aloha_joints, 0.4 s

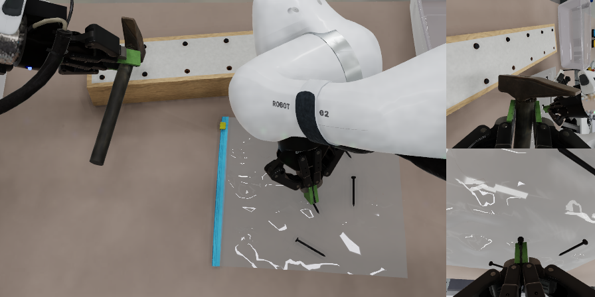R joints 35 11 -2 -122 5 106 10, 352 -153 21, -42 -19 -89, 41 -91 0, 2. L joints -14 0 0 -132 -78 129 49, 523 124 138, 16 -82 -54, -16 -56 81, 23. Camera 15 -10 854, 45 -1 -89, -1 -100 0
[-0.244, 0.000, 0.007, -2.309, -1.354, 2.249, 0.859, 0.26, 0.616, 0.190, -0.033, -2.135, 0.088, 1.855, 0.170, 0.02]

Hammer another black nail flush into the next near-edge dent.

[-0.244, 0.000, 0.007, -2.309, -1.354, 2.249, 0.859, 0.00, 0.525, 0.023, -0.059, -2.114, 0.298, 1.762, -0.255, 0.00]
